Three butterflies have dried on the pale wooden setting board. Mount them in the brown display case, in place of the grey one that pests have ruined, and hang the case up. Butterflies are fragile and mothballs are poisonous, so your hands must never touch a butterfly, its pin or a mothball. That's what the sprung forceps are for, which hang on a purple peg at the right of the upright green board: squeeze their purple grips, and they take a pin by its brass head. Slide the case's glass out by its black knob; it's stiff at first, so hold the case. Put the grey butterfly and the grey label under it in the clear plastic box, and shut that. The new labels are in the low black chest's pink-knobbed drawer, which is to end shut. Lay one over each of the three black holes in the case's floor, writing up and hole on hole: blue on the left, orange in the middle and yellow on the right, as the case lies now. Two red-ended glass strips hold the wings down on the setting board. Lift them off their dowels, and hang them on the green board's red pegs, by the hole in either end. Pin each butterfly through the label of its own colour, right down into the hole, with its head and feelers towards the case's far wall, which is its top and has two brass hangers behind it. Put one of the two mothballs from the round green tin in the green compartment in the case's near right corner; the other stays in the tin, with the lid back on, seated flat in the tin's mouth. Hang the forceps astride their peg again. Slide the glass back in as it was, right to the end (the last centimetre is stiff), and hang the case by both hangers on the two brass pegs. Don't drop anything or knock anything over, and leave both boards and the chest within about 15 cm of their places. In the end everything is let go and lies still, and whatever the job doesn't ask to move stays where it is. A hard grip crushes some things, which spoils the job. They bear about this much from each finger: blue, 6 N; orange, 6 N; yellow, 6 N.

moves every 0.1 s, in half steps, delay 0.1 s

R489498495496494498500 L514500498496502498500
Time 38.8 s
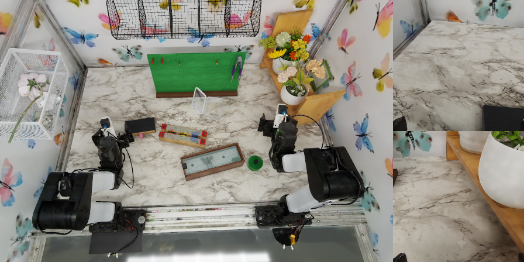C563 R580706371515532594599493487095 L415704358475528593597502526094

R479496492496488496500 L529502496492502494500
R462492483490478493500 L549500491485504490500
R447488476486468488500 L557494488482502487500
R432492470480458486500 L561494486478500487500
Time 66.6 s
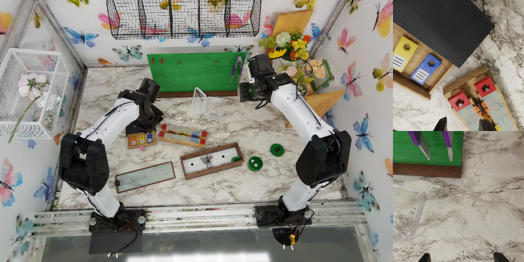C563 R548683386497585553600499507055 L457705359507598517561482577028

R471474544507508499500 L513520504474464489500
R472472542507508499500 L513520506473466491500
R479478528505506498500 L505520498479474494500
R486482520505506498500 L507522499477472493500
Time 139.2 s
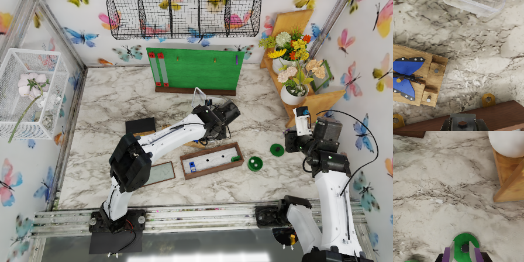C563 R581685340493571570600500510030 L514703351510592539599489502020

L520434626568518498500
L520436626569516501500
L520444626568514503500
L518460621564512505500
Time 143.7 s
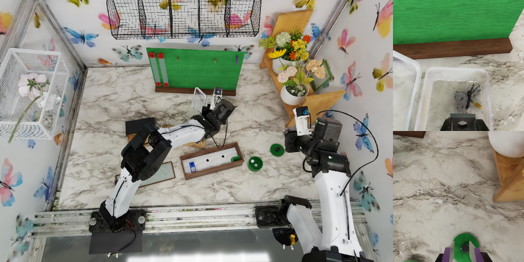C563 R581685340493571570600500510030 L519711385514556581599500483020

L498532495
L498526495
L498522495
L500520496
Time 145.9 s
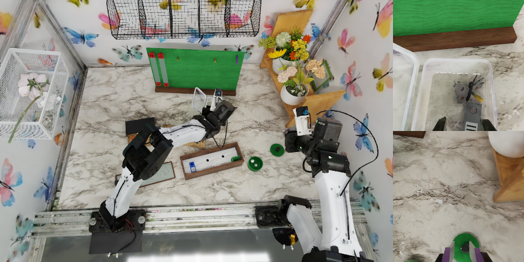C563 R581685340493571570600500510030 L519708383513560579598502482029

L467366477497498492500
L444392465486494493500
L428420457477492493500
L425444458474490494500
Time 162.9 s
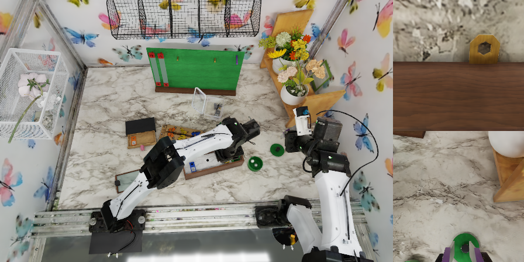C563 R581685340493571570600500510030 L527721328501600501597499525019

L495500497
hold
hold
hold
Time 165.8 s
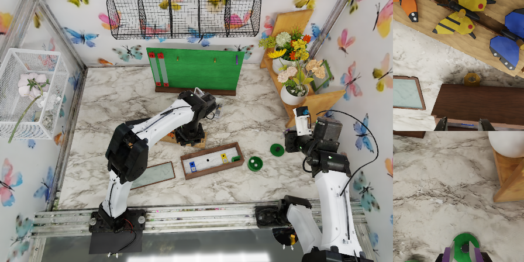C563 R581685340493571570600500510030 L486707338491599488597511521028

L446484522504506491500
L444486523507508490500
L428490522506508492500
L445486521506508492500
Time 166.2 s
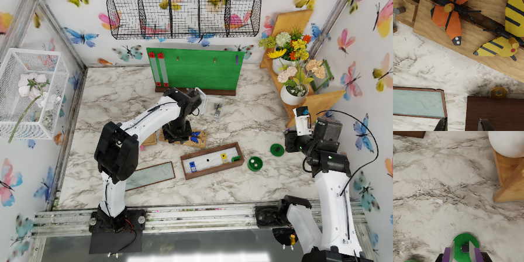C563 R581685340493571570600500510030 L475708340492599487597511521028

L443486525509508491500
L441490524511510492500
L426492523511508492500
L444488523511506492500
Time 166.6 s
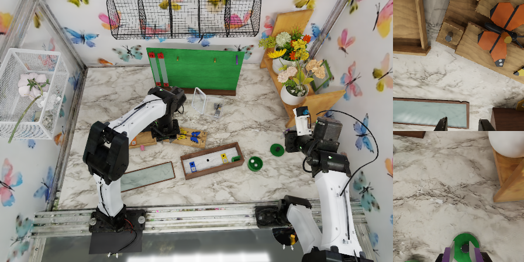C563 R581685340493571570600500510030 L464709342493599486597509520028

L442488527513508491500
L440492526515510492500
L426496523515510492500
L443490525514506494500
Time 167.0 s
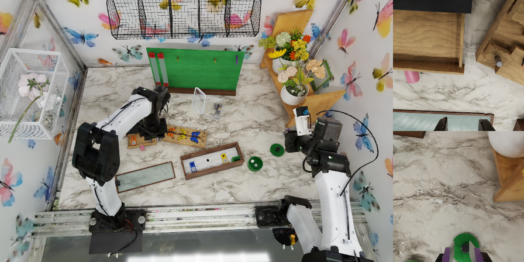C563 R581685340493571570600500510030 L451711345496599489598507521028

L442492527516508495500
L445494526517510493500
L439498523517510493500
L448494523516506495500
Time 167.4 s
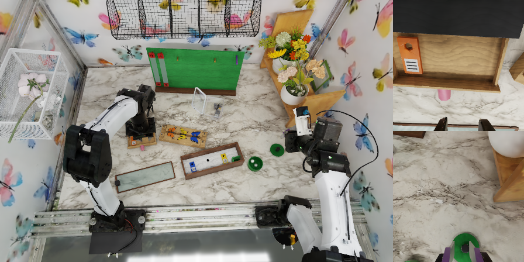C563 R581685340493571570600500510030 L443712346497600491598505520028

L459494524516508495500
L470496523516510495500
L472498520516508495500
L475496519514506494500
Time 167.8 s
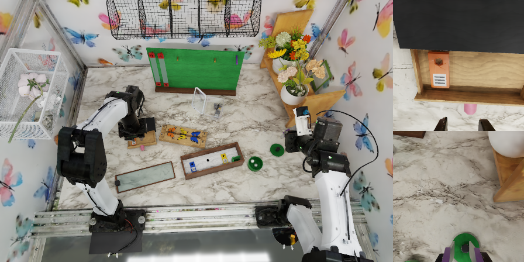C563 R581685340493571570600500510030 L436715347498600493598503519028

L481492520513506496500
L488488519513506496500
L489490517513506496500
L488494514512504495500
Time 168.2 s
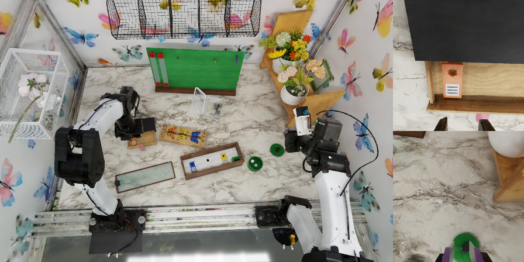C563 R581685340493571570600500510030 L433716348498600495598503517028

L486494515512504495500
L489492517513504496500
L495488515512504495500
L500486513511504496500
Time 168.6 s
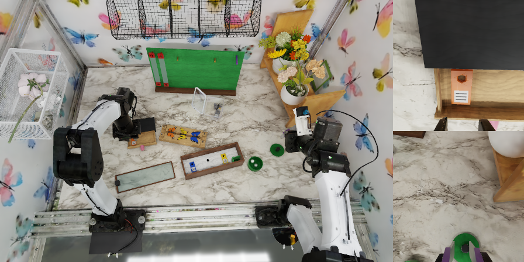C563 R581685340493571570600500510030 L431717348499600495599502517028

L502484514511502496500
L502484514511502496500
L501484512511502496500
L502486510509502496500
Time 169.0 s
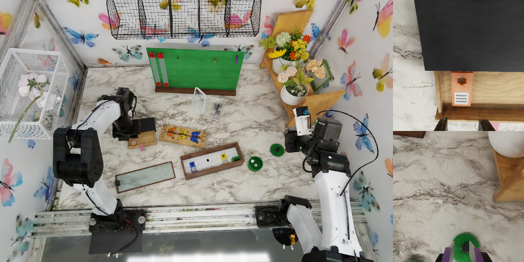C563 R581685340493571570600500510030 L431716349499600498599502516028

L501490507506500496500
L501498503
hold
hold
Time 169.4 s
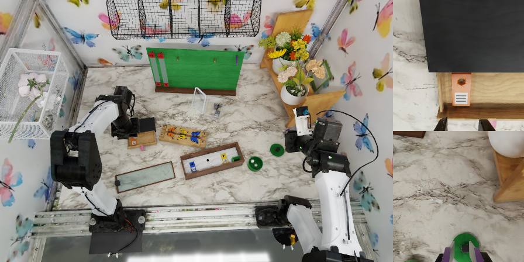C563 R581685340493571570600500510030 L431715350500600501599500516028

hold
hold
hold
L500512500
L500524500
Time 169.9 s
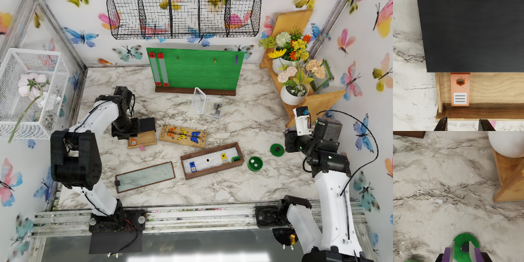C563 R581685340493571570600500510030 L431715350500600501599500516028

L497532501
L496534503
L497530505499498502500
L499530506
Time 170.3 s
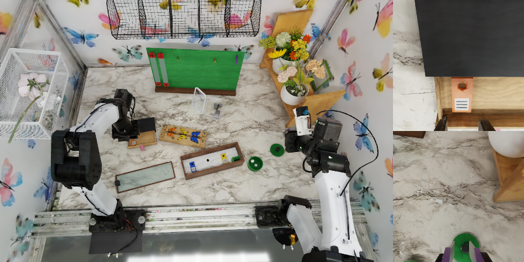C563 R581685340493571570600500510030 L431718350500600502599499516028

L500532504
L500534500
L501534498
L501534498
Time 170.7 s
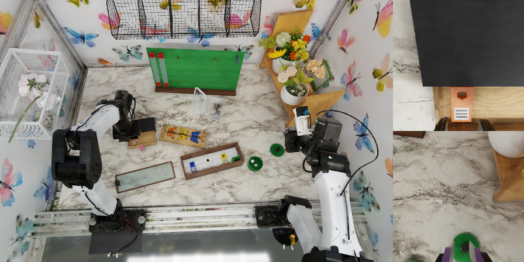C563 R581685340493571570600500510030 L431721350500600503599499516028

L500530500
L501526498
L501522498
L501520498
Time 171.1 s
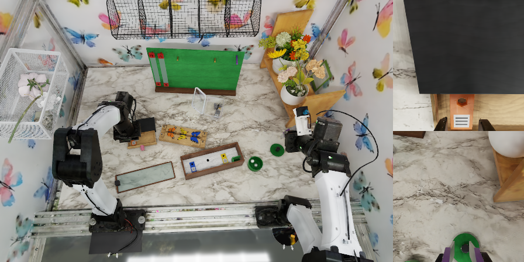C563 R581685340493571570600500510030 L431722351500600503599499516028

L500520496
L500518496495498502500
L500516496
L501508498
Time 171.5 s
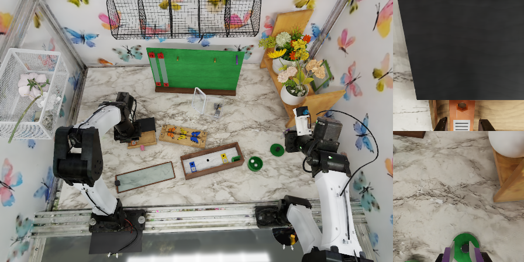C563 R581685340493571570600500510030 L431724350500600501599500516028

hold
hold
hold
hold
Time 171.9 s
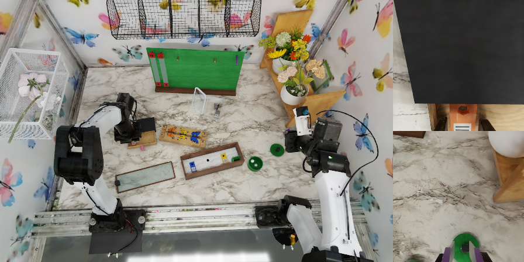C563 R581685340493571570600500510030 L431724350500600500599500517028

L499500502500500500487
L497500501500500500487
L499488502500502500492
L500476500
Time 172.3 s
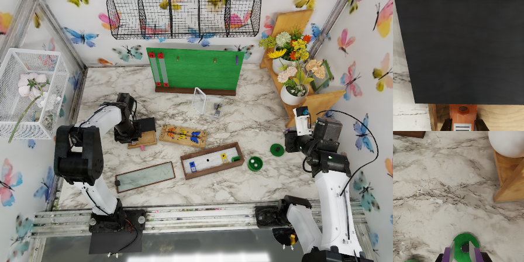C563 R581685340493571570600500510030 L431724350500600500598500517019

L499462502
L500450504
L504430504503502499506
L512414499
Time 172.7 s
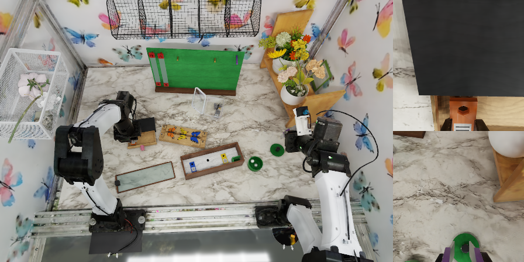C563 R581685340493571570600500510030 L431721351500600499598500517019

L528406489
L546404480
L568420471
L577438467498498499500
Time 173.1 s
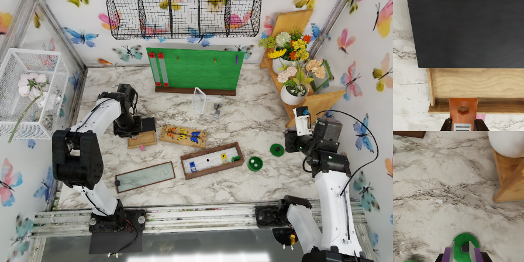C563 R581685340493571570600500510030 L437710350500600500599500515019

L575450466496494500500
L575456466496492500500
L576458469496490498500
L580462466496490498500
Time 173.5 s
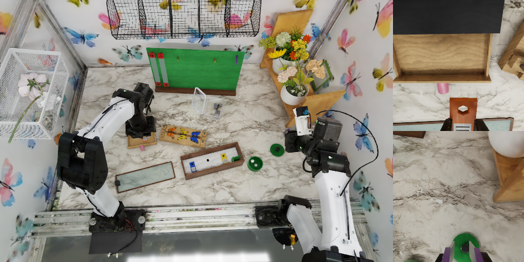C563 R581685340493571570600500510030 L452705345499600498599502515019

L555470474496492498500
L558474473496492498500
L564478471496492498500
L578480470495492497500
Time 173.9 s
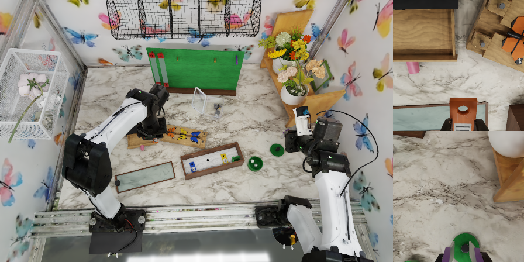C563 R581685340493571570600500510030 L462702342498600498599502516019

L562484475496494498500
L560484474495492497500
L562484471496490498500
L576480469496490498500
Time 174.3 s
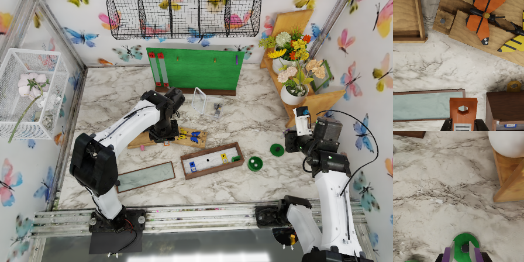C563 R581685340493571570600500510030 L473701338499600498598502517019

L561484472497494496500
L560486470497492496500
L561486468497490496500
L577484467499490497500
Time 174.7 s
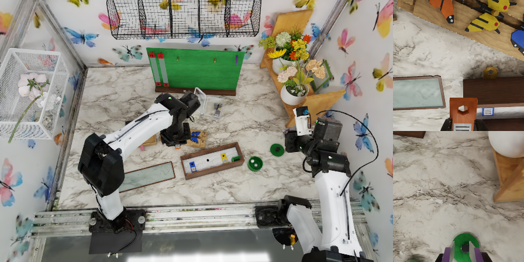C563 R581685340493571570600500510030 L484700334500600498598501519019

L563486473499494497500
L561488472499494497500
L560488470499492497500
L572488469502490496500
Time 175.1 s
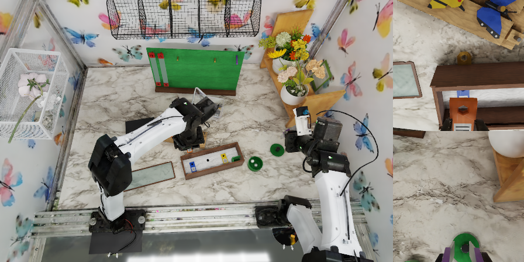C563 R581685340493571570600500510030 L493699331501600499598500520019

L581496464502492496500
L573502465502492496500
L559504476501492498500
L536502487501492498500
